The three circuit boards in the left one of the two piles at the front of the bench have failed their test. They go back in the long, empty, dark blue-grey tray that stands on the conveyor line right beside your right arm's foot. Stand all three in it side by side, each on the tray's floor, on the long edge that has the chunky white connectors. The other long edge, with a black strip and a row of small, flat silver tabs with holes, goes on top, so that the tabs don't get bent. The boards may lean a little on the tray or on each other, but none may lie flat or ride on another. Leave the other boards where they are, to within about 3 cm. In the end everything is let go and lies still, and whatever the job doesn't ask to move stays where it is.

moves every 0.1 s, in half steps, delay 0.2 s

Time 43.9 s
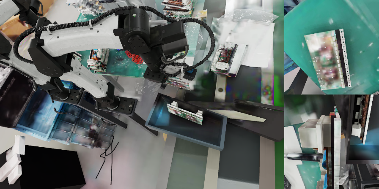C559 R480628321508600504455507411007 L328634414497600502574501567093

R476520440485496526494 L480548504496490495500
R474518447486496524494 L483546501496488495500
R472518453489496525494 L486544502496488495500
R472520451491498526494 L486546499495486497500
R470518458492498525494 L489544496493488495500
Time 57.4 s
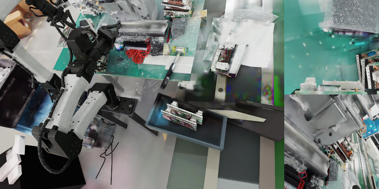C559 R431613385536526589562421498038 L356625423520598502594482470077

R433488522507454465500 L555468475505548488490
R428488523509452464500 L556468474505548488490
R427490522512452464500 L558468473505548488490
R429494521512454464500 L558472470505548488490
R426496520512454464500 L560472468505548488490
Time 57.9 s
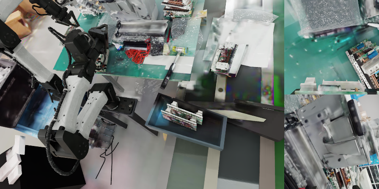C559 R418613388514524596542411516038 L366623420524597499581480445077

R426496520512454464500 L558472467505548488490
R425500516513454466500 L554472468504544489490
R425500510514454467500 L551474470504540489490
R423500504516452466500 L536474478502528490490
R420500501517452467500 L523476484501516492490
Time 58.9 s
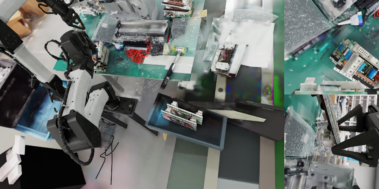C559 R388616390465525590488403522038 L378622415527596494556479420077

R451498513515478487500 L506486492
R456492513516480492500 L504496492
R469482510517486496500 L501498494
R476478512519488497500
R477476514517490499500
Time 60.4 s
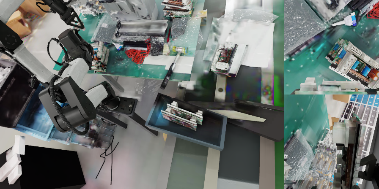C559 R374623393449531581466407514038 L379620413529595492554477419077

R495468509514498507500
R497478505509498505500
R498486504505500503500
R500492503
R503498503
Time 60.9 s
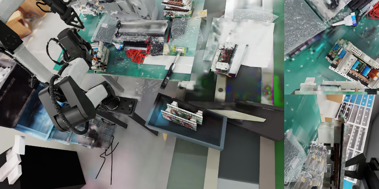C559 R373619394447525581468406508038 L379620413529595492554477419077

hold
hold
hold
R495502507
R489504515497500500500
R485502523496500501500
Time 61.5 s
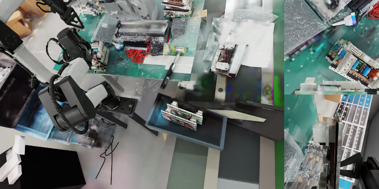C559 R373618394447523582468405507038 L379620413529595492554477419077

R485500526
R484502524
R485498520
R490498516
R495496512
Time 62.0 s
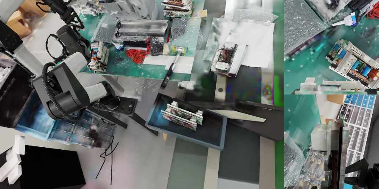C559 R370620398446527580467406509038 L379620413529595492554477419077

R498494507503502503462
R498496504501502502462
R500498503500502503485
R501502502500504500494
R501502502500504500494
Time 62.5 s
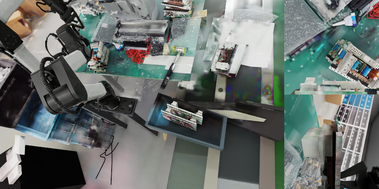C559 R369619400446525580469405508007 L379620414529595493554477419077

R501502502500502500494
L500500500500500500518
L500500500500500500518
L500500500500500500516
hold
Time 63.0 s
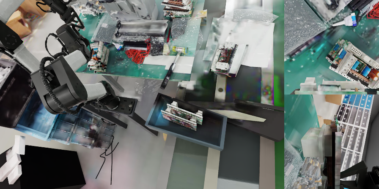C559 R369620400446525580469405509007 L379620414529595493554477419086

R502496499
R502496499
R502496499 L496488501502500499500
R502496499 L491476502503500497500
R502496499 L490470503503498497500
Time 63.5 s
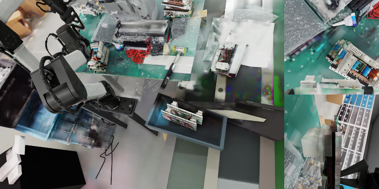C559 R369620400446526580469406509007 L379620414529595493554477419093

R502496499 L489470496503500497500
R502496499 L486476493
R502496499 L485480492
L485480494499500498500
L485482494
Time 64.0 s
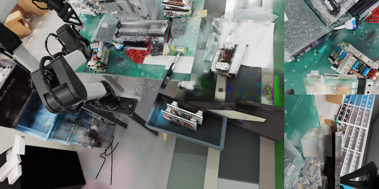C559 R369620400446526580469405509007 L379615415531595497554480418093

L486484493
L491486492
L492492491
L492498491
L494500492
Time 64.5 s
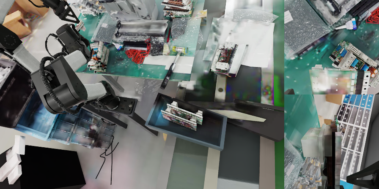C559 R369620400446525580469405509007 L378611415531595499555481419093

L495500494
L493500495
L495500497
L497500497
hold
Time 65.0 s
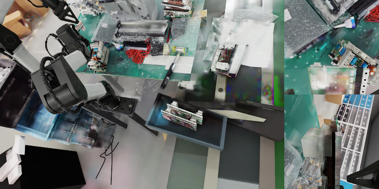C559 R369620400446525580469405508007 L377611415531595497554480418094

hold
hold
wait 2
R523498499498510507494 L495494504504498499500
R547496497496518511493 L491484505507496499500
R571494495495526519493 L481470508513494497500
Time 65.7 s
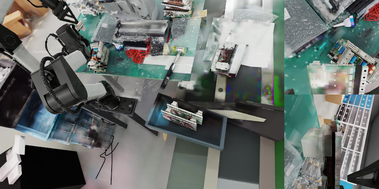C559 R369620400446525580469405509007 L377611414532595497554479418094

R587496495492534522493 L471458512519492495500
R589504491488536526493 L461452512520492493500
R588510487483536530493 L456452510520494493500
R591516487480538532493 L455460509519496495500
R592522486479540534493 L453468506516496494500
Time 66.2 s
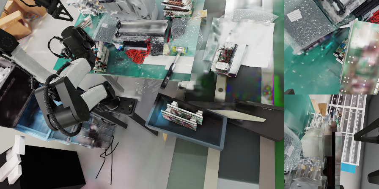C559 R383614399459515590484402509007 L372605416534594505557484420094

R588524484477542535493 L451472504516498494500
R587526482478542536493 L451474504515498496500
R586526481478544539494 L457480502512500495500
R586528478478544539494 L464484501510500497500
R583528475478544539493 L480490501507502496500
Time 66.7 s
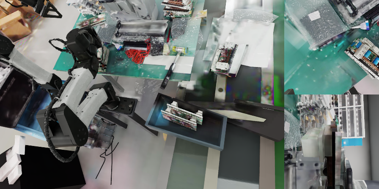C559 R401611396480510597509401512007 L361599418537592517561490421094

R582526473479544541493 L493492498506504498500
R579524473482546541493 L502496499
R578518474485546541494
R578510474488546542493
R580502475492548540493
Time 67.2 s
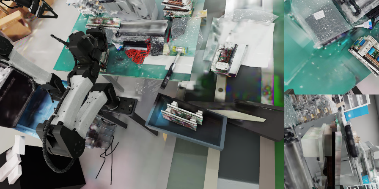C559 R416611391504513599535407511007 L357597418538591519561492421094

R578494474496548539493
R576492476499548540493
R576492473501548538493
R579490470502548537493
R577492467502548537493 L500504503
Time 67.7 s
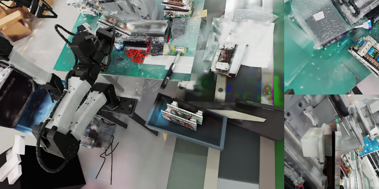C559 R430613387528518594557418499007 L357597417538590520560492420094

R575496466502548537493
R573498463504548539493
R573500460504548539493
R572500455505548537493
R571500454505548537493
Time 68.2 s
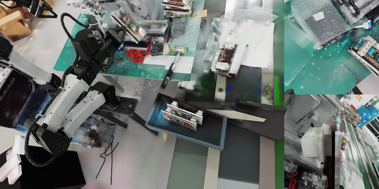C559 R444612381550523584570433476007 L357597417538590520560492420094

R565500450505548537494
R566500448505546537494
R562500443505546537493
R559502440504546539493
R551504442504542539493
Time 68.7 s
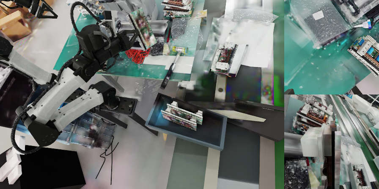C559 R458613372567531567572450451007 L357597417538590519560492420094

R547506440502542540493
R542510438503540541493
R538510437503540541493
R534512435503538544493
R527514436503536544493
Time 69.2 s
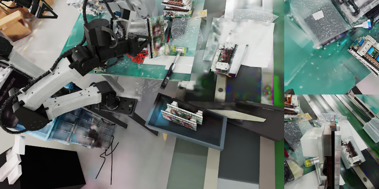C559 R471613359578544545561467428007 L357597417538590519560492420094

R521518435504536546493
R517522436503534547493
R511524436504534549493
R509522435504534549493
R503526432504534549493
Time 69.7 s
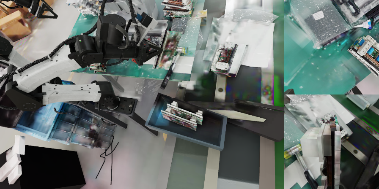C559 R480615345575561524543481412007 L357597417538590519560492420094

R499530430504534549494
R493534430505536550493
R489534431505536550493
R486534431507536552493
R482534429507536552493
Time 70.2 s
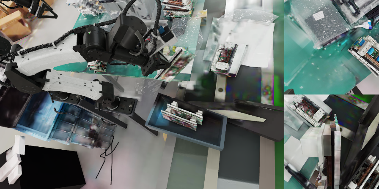C559 R485618329564577507521491403007 L357597417538590520560492420094

R477538428507536552493
R471540431508536553493
R465542430508536553493
R461540428508538553493
R454540429509538555493
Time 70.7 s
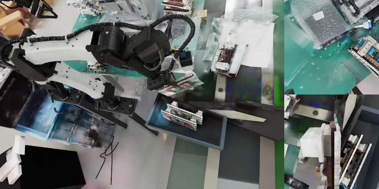C559 R488623313545589495496497400007 L357597417538590520560492420094

R449540430509538555493
R449530454507526546493
R444528461506524545493
R443526467506522545493
R445526462506524545493
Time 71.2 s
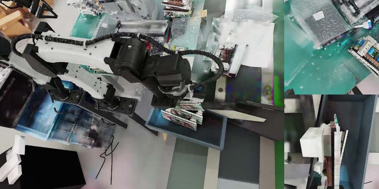C559 R487629299526596491473499404007 L357597417538590520560492420094

R445524468505520543493
R444520477505516540493
R443516482505512537493
R446516485505512537494
R444516487505510537494
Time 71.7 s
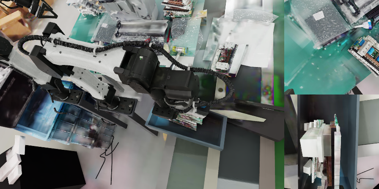C559 R486632292516598490461497408007 L357597417538590520560492420094

R446516488507510536494
R444514489507510536494
R445514491507510536494
R448510497507506533494
R447510502506504532494
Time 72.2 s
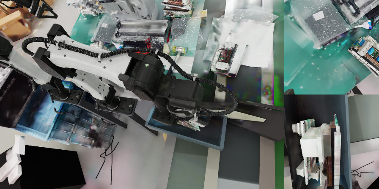C559 R485633288511599490456495410007 L357597417538590520560492420094

R448506507507502530494
R448506507507502530493
R450506508507500530494
R451508507506500529494
R451508507506500529494
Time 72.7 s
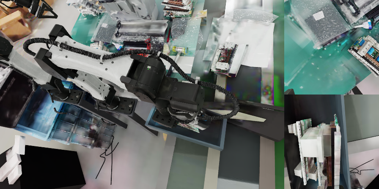C559 R485633287509599489454495411007 L357597417538590520560492420094

R454506510506500523494
R459502511507500520493
R466500513506500516494
R473500512505498512494
R482502510504498507494
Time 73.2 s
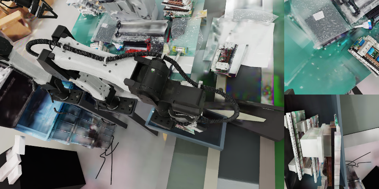C559 R481634286501600490454492412007 L357597417538590520560492420094

R490502506
R495502504
R497502503
hold
hold
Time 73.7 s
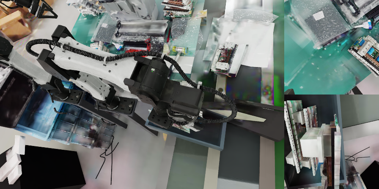C559 R479634287497600492454491412007 L357597417538590520560492420094

R504516502
R511532501
R513556500
R517576499
R520584496
R525580492498500494494
R526556491496500493494
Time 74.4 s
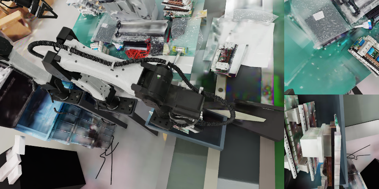C559 R478642288493600493455491411007 L357597417538590520560492420094

R525550492497500490494
R520548493497500490494
R515546496496500493494
R513544497498498494494
R513538497498498494494
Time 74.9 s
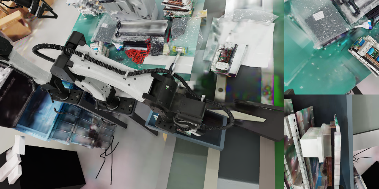C559 R479652287493600493455491411007 L357597417538590520560492420094

R512534498498498494494
R509532498
R509526498
R507526499
R507526499
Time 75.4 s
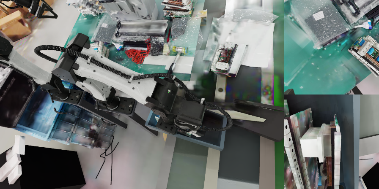C559 R479656287494600493454491411007 L357597417538590520560492420094

R506528501
R506524501
R506520501
R507516499
R507514499
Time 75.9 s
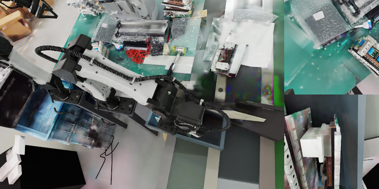C559 R479659287495600493454491411007 L357597417538590520560492420094

R507514499
R506514501
R506512501
R503506500
R504502499
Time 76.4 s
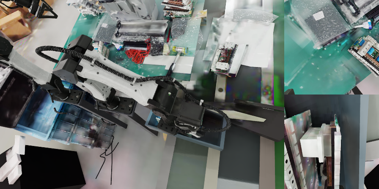C559 R479660287495600492455491411007 L357597417538590520560492420094

hold
hold
hold
hold
R498500501501502502514
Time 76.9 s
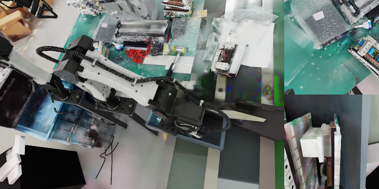C559 R480661287496600492455491411007 L357597417538590520560492420094

R498500501501502502509
R498500501500500500506
hold
hold
hold
hold
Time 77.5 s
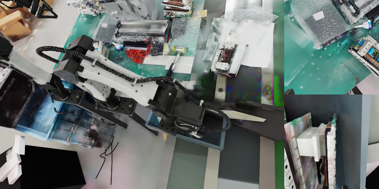C559 R480661287496600492455491411015 L357597417538590520560492420094

R498482501
R500466503
R499442506501502502540
R502420509500502500540
R502400514499500498525
R492392515494502499505
R487390522
R482390525495504504500
